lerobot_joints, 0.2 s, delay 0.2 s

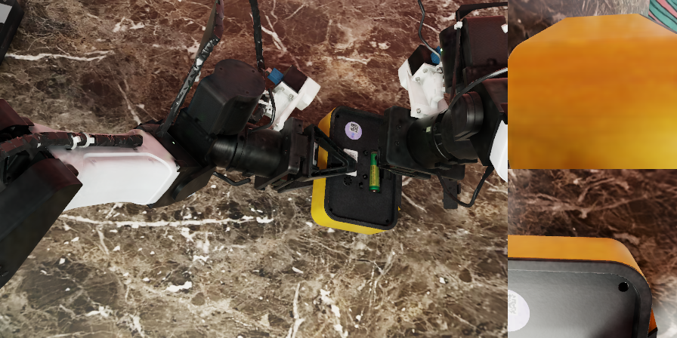R joints 18 120 92 -51 -20 12, 397 -107 55, 5 38 -92, 15 -92 -37, 0. L joints -31 125 63 30 45 -65, 369 -56 46, 14 -92 -38, 6 -37 93, 40. Camera 124 -13 754, 30 8 -95, 25 -97 0
{"right_j1.pos": 18.0, "right_j2.pos": 120.3, "right_j3.pos": 91.6, "right_j4.pos": -50.8, "right_j5.pos": -20.0, "right_j6.pos": 12.5, "right_grip.pos": 0, "left_j1.pos": -30.6, "left_j2.pos": 125.3, "left_j3.pos": 63.2, "left_j4.pos": 29.5, "left_j5.pos": 44.7, "left_j6.pos": -64.6, "left_grip.pos": 41}

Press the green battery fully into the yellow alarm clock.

{"right_j1.pos": 18.3, "right_j2.pos": 119.2, "right_j3.pos": 93.1, "right_j4.pos": -57.6, "right_j5.pos": -19.6, "right_j6.pos": 12.0, "right_grip.pos": 0, "left_j1.pos": -30.6, "left_j2.pos": 125.5, "left_j3.pos": 63.2, "left_j4.pos": 28.8, "left_j5.pos": 44.5, "left_j6.pos": -65.1, "left_grip.pos": 25}
